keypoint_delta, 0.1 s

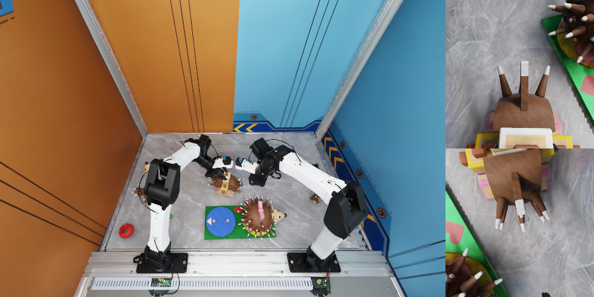R 133 731 427, -26 95 15, 43 -2 90, 30. L 9 768 475, 73 64 -22, -28 0 -96, 31. Camera 884, 0 76 65, 100 1 0

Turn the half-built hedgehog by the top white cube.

R500500500500500500500500500 L500498500509499530491499469
